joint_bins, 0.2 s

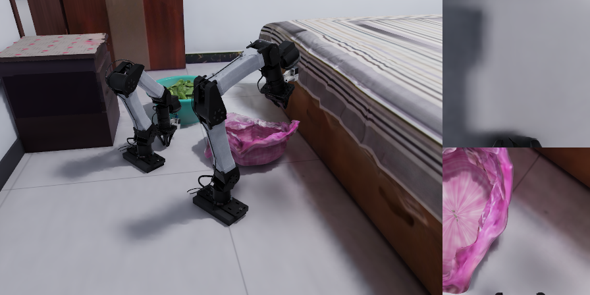R joints -13 76 98 -84 -7 -11, 272 -272 324, 48 1 -88, 0 -100 -1, 23. L joints 14 69 26 -47 0 -1, 142 265 13, 0 0 -100, 25 -97 0, 19. Camera -697 -878 797, 63 59 -50, 68 -73 0

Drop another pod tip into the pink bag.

128 128 128 128 128 128 64 128 127 127 128 128 128 37
